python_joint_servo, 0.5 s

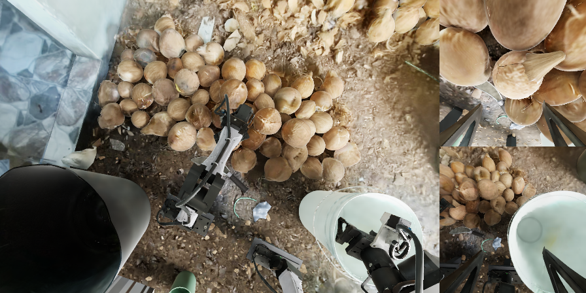R joints -12 76 100 -85 -7 -12, 272 -246 451, 49 2 -87, 3 -100 -1, 92. L joints -3 122 88 -58 1 -50, 387 190 149, -3 -1 -100, 74 -67 -2, 92. Camera 257 184 1045, 9 4 -100, 44 -90 0
right.servo_j([-0.214, 1.334, 1.742, -1.483, -0.118, -0.204])
right.gripper.move(0.092)
left.servo_j([-0.052, 2.123, 1.529, -1.010, 0.014, -0.875])
left.gripper.move(0.092)

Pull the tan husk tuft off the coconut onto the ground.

left.servo_j([-0.052, 2.202, 1.538, -0.938, 0.015, -0.903])
